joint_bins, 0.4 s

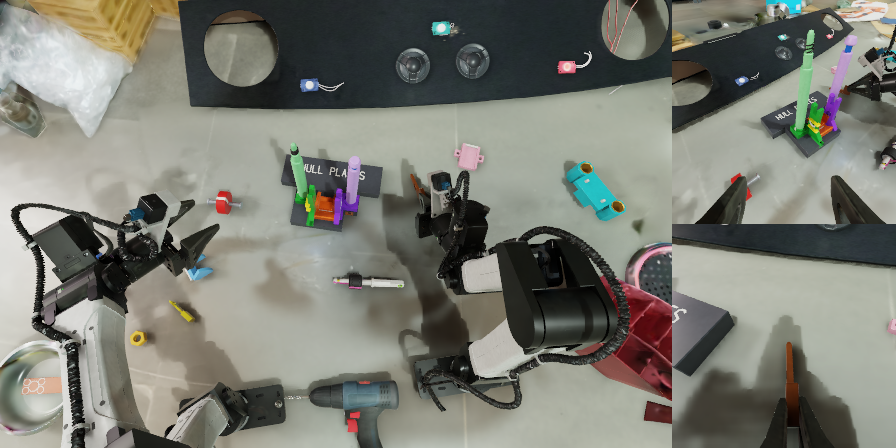R joints -5 103 19 54 -11 -6, 375 -229 32, 86 12 -49, 13 -99 0, 8. L joints 25 78 54 -34 66 56, 326 212 225, 58 -74 -34, -79 -61 0, 60. Camera 87 17 829, 30 -5 -95, -15 -99 0

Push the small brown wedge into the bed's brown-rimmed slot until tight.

128 89 135 83 128 128 0 128 128 128 128 128 128 163
